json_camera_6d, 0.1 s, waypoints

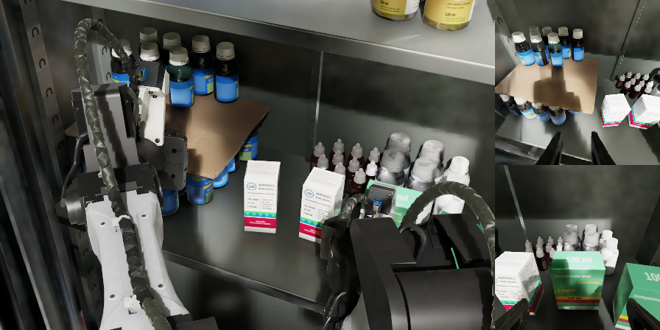R 184 86 850, 37 -49 79, 93 22 -30, 93. L -107 -29 807, 19 -27 94, 98 12 -17, 30. Camera 709, 0 -79 -62
{"right": {"position": [0.184, 0.086, 0.850], "rotation": [0.029, -0.845, -0.535, 0.927, 0.223, -0.301], "gripper": 0.093}, "left": {"position": [-0.107, -0.029, 0.807], "rotation": [0.069, -0.956, -0.284, 0.979, 0.120, -0.166], "gripper": 0.030}}

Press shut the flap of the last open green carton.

{"right": {"position": [0.186, 0.086, 0.849], "rotation": [0.027, -0.840, -0.542, 0.927, 0.224, -0.301], "gripper": 0.093}, "left": {"position": [-0.107, -0.030, 0.807], "rotation": [0.069, -0.956, -0.284, 0.981, 0.117, -0.156], "gripper": 0.030}}
